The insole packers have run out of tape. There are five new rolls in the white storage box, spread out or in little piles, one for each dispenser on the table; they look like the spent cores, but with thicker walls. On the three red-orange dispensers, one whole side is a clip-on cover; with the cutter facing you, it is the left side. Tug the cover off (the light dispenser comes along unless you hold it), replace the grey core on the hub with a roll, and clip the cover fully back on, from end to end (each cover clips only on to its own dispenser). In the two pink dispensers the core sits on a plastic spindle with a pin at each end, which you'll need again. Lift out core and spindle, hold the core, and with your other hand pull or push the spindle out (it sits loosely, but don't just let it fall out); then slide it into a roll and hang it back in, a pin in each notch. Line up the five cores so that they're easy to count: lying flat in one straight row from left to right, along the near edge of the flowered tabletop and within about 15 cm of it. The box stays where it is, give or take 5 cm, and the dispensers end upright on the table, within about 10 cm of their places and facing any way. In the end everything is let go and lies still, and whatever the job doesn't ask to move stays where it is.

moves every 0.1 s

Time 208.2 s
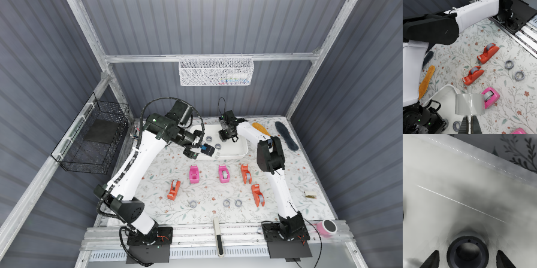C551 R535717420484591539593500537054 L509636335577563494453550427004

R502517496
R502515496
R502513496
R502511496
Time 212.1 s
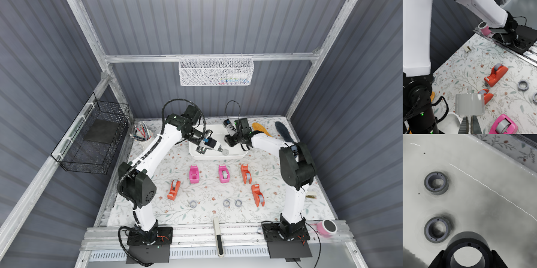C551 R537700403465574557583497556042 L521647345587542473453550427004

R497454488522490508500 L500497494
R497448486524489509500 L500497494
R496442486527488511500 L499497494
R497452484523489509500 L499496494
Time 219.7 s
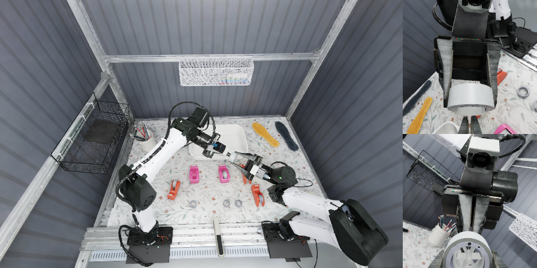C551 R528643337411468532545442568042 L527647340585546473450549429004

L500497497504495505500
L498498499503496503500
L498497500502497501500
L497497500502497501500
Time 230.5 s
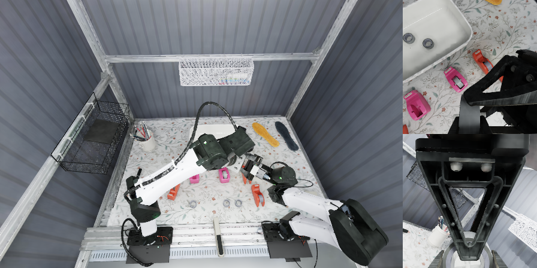C551 R528643336411468532545442568042 L530644335534581548583498445019

L500500500500500500482
L500500500500500500482
L500500500500500500482
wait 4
R500499500500500500514
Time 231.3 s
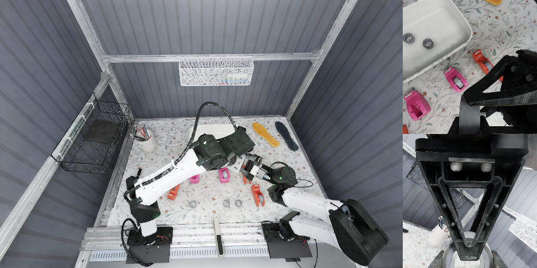C551 R528643336411468532545442568044 L530644335534581548583498445019

R500500500500500500514
R500500500500500500510
hold
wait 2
R505500497
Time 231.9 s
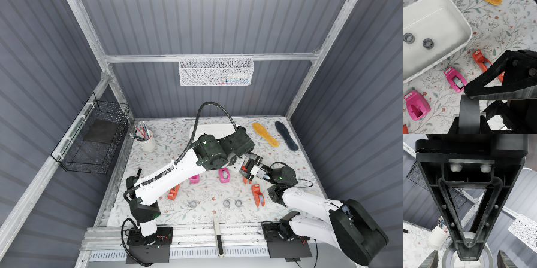C551 R528642336411468532545442568056 L530644335534581548583498445019

R509500494
R513501492
R514504491
R513508492495498497500
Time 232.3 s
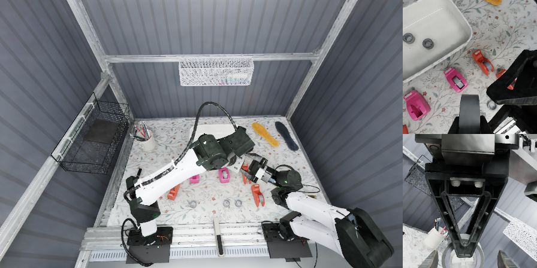C551 R533640333412465532547440565056 L530644335534581548583498445019

R513509492493498497500
R512512493487499496500 L489511503495497499490
R511517494481499496500 L479522507490493499490
R508520497478499495500 L475525508488492498490
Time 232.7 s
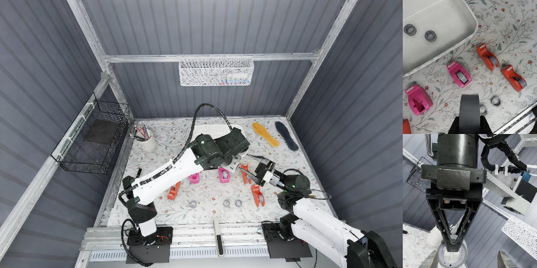C551 R538639329412466534548443567056 L524649337530584545585497448019

R507525502474500494500 L477524508487490495490
R506529504471501494500 L480524506487491494490
R506528505471501494500 L481524506487491494490
R506527505472502494500 L481525507487491494490
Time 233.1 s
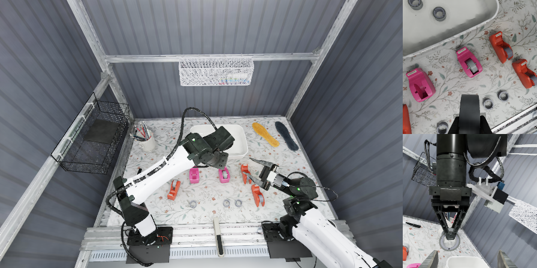C551 R541643327412475540547454575056 L515658340527589536590489458019

R507524506472503495500 L481527507486490493490
R507519504474503496500 L481526506487491494490
R508518504475503496500 L481527506487491494490
R509518504476504496500 L481527506487491494490
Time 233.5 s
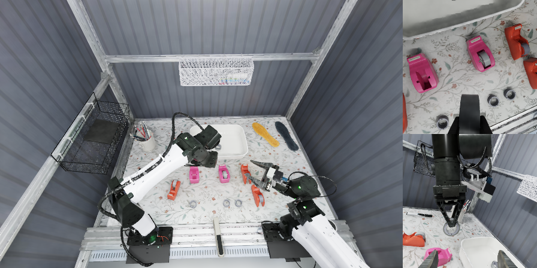C551 R543648328412488547548469582056 L506668342526593527594482471019

R509518504476504496500 L481528506487491494490
R508517501477504496500 L480529506487491494490
R508516500478504496500 L481530506487491494490
R508516500478505496500 L481530506487492495490
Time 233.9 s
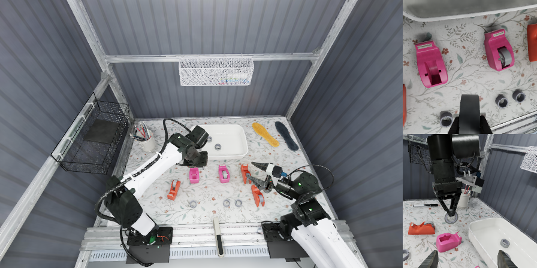C551 R545652328414501551550484585056 L496678345526595517596476485019

R509516500478505496500 L482531506487492495490
R510516500478506496500 L483534506487493495490
R510515499479506496500 L485536504487494496490
R509516499479506495500 L487540504487495496490
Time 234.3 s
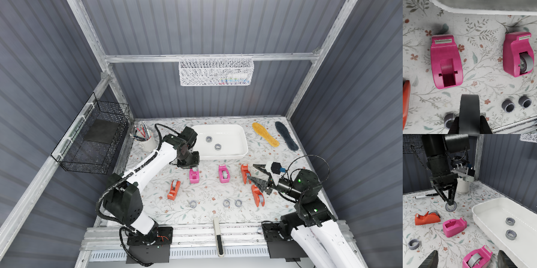C551 R547657329417513554554496584056 L489686348528595510596472497019

R509517499478506495500 L489544504488496497490
R508516499480506495500 L492539503489497497490
R510519500478507494500 L497530501492499498490
R511520499476508494500 L502522500495500498490
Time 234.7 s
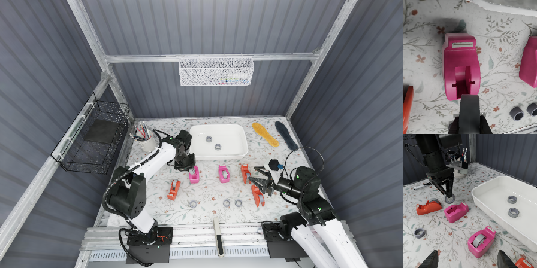C551 R550662329422529555560510579056 L485697349529596503595470505019

R512521499474509493500 L504520498497501498490
R512522498473509492500 L503522497497501499490
R512524497473510491500 L502518497496501499490
R512524497474510490500 L502513498497501500490
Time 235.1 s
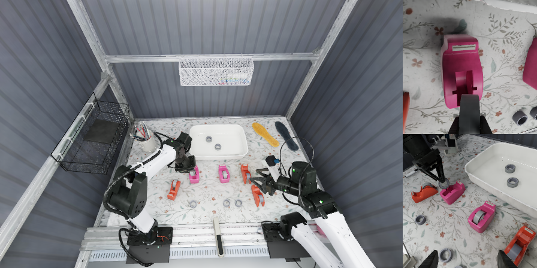C551 R554669329430549553569523569056 L485701349531595503595469505019

R512524496474511490500 L502509498497501500490
R512523496475510489500 L502508497496500500490
R512522496475511489500 L501508496496500500490
R512522496476511488500 L501509495495500500490
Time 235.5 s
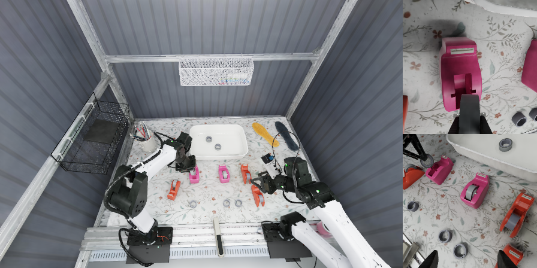C551 R557677329442569544578531555056 L486702350531595503595469505019

R512521495477511488500 L501508495496500500490
R512521495477511487500 L500505496497500500490
R512520496478511487500 L500502497
R511520496478511486500
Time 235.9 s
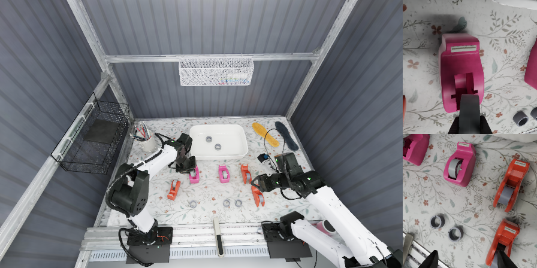C551 R560685328456584531587531539056 L486703349531595501595469505019

R512519495479511485500
R512519495479511485500
R512518495480511484500
R511518495480511483500
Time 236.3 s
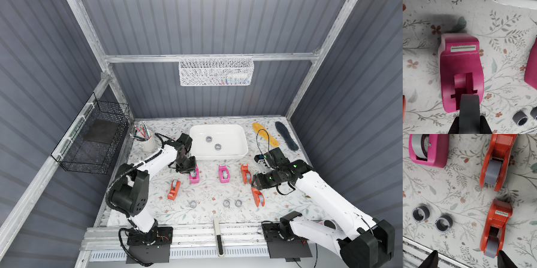C551 R563693327473595514594523525056 L486703349531595501595469505019

R510519494480510482500
R511519494480510482500
R511519494481509482500
R510516494483508483500
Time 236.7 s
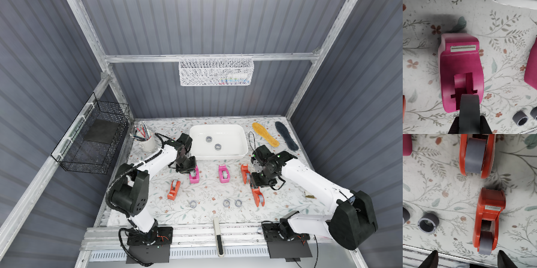C551 R565700327490599498599510514056 L486703349531595501595469505019

R509513493486507486500
R507510493490505490500
R506507494493504493500
R505506494495502495500
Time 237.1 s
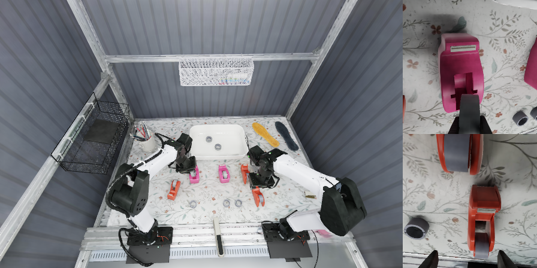C551 R566704327499600491600502509056 L486703349531595501595469505019

R504507494495501496500
R503509494495501497500
R503511493495501497500
R503509493495501497500
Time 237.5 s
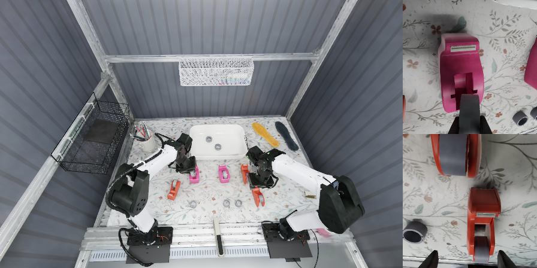C551 R566706327500600490600501508056 L486703349531595501595469505019

R504507492495500497500
R504504493496500498500
R504504492496500498500
R504503492496500498500
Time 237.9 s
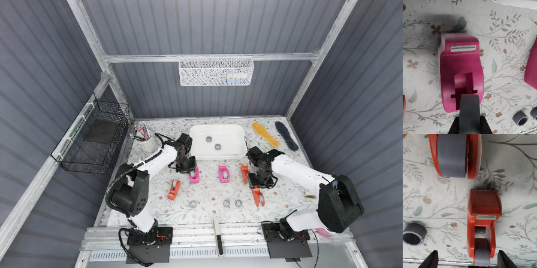C551 R566706327500600490600501508056 L486703349531595501595469505019

R504503492495500498500
R503502493496500498500
R503502493496500498500
R503501494497500499500
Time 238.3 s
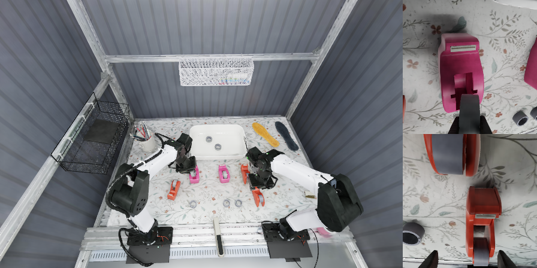C551 R566707326501599488600500508056 L486703349531595501595469505019

R502500495
R501500497
hold
hold
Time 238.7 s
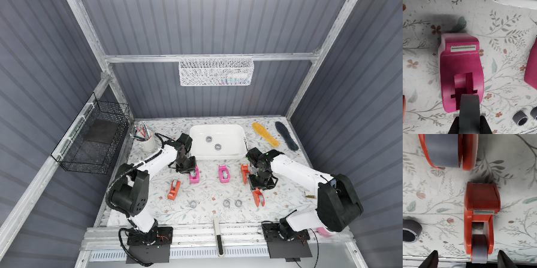C551 R567707325502599487600499508056 L486703349531595501595469505019

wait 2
L500502501500501501490
L501504501
L501506502500502501490
L501506502
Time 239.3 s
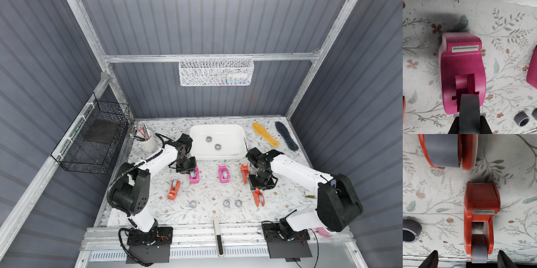C551 R567707325502599486600499508056 L486705348531595499595469506019

L499505502
L498505502
L496505501502502500490
L495506501
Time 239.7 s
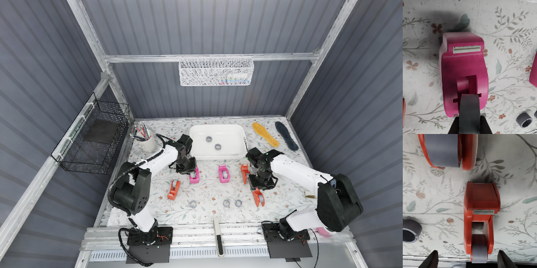C551 R567707325502599486600499508056 L485706348530595499595470505018

L496505502502502501490
L499504503
L500504503502501502490
L501506502501501503490
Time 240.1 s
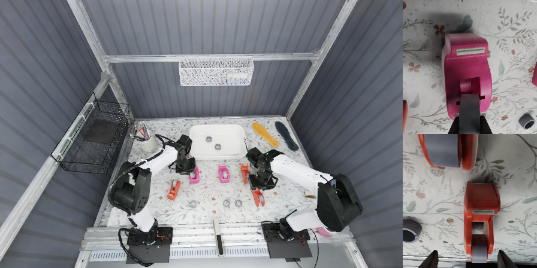C551 R567707325502599486600499508056 L485707349530595499595470504018

L501506502501501506490
L501505502501500509490
L502505502501501512490
L502506502500500514490
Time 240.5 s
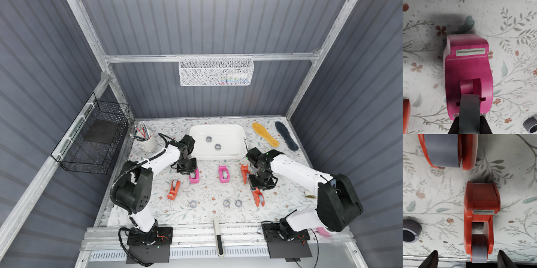C551 R567707325502599486600499508056 L485707349524597499597476503018

L501506502500500514490
L501504502500499514490
L500499503501498513490
L500498503501498513490
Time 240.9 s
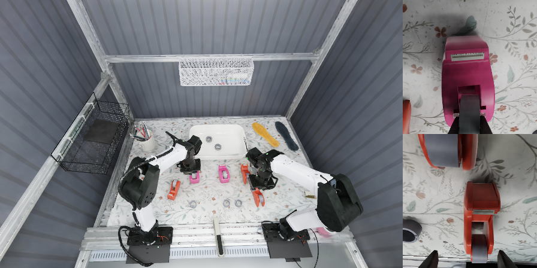C551 R567707325502599486600499508056 L487709349512599498599488502019

L500498503501499513490
L500498503501499514490
L499497502501499510490
L498497501501499507490
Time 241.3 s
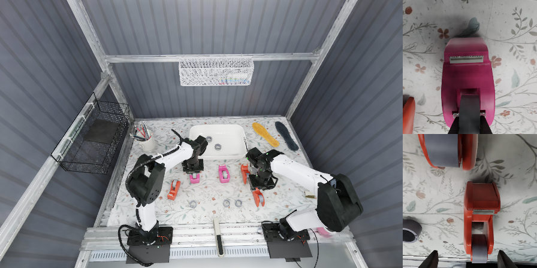C551 R567707325502599486600499508056 L488710349501600498600499502018

L497497501501499504490
L498497502501499503490
L499497502502499503490
L499497502
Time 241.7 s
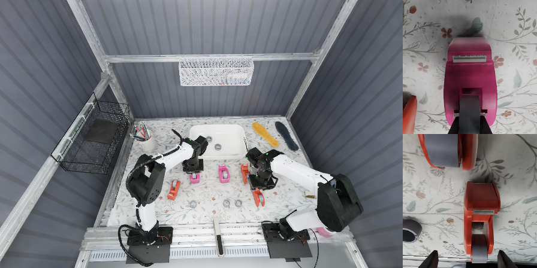C551 R567707325502599486600499508056 L487710349500600498600500503018

L499497502
L499498501
hold
hold
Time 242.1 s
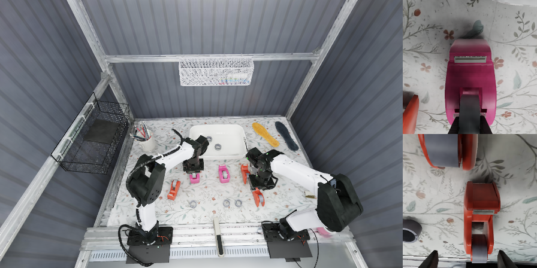C551 R567707325502599486600499508056 L487709350498600500600502504018

hold
L500501500
L500502500
L500503499499499500490
L501504499
L501505499
L501506499
L501506500
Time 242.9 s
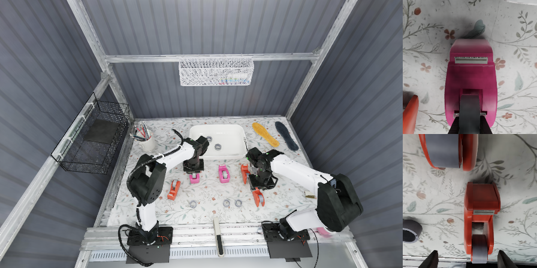C551 R567707325502599487600499508056 L487710349498600499600502505018

L501507500
L501507499
L501506499
L501506499
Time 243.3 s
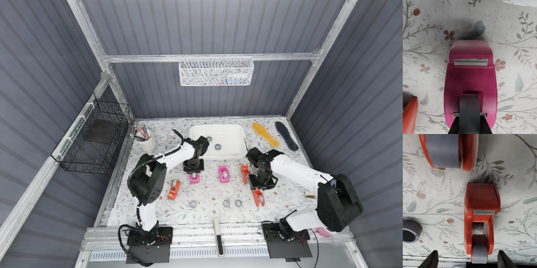C551 R567707325502599487600499508056 L487710350497600499600503505018

L501506499
L501505499
L501505499
L501503499
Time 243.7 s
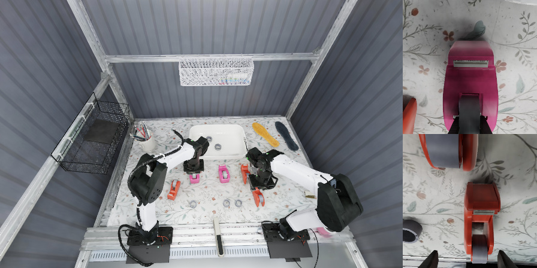C551 R567707325502599487600499508056 L487711350497600499600503505018

L501502499
hold
hold
hold
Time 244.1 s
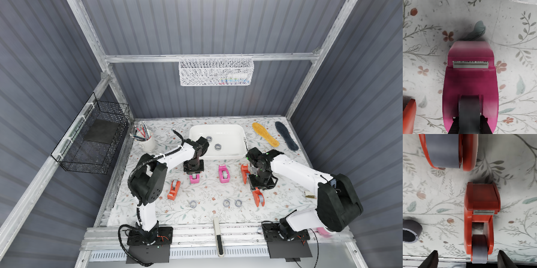C551 R567707325502599487600499508056 L487711350498600499600502505018

R500506500500500500465
R500511500500501500465
R501517500500501499480
R502520497
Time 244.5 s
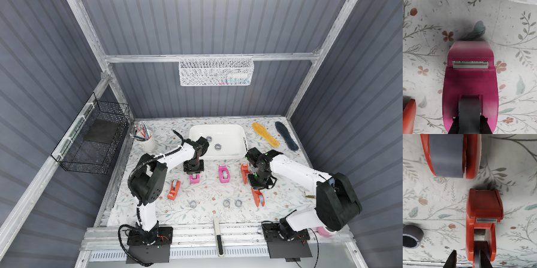C551 R566709327501599488600500508022 L487711350498600499600502505018

R503517495
R502515496
R502513496
R503515495
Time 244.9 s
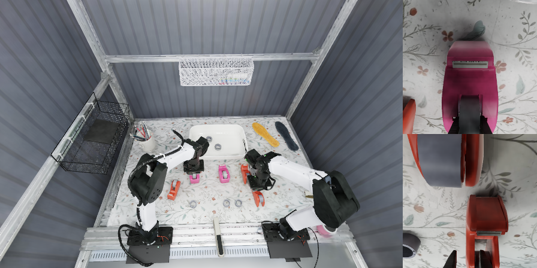C551 R566712327501599488600500507021 L487711350498600499600502505018

R503514494
R503514495
R503513495
R503511495
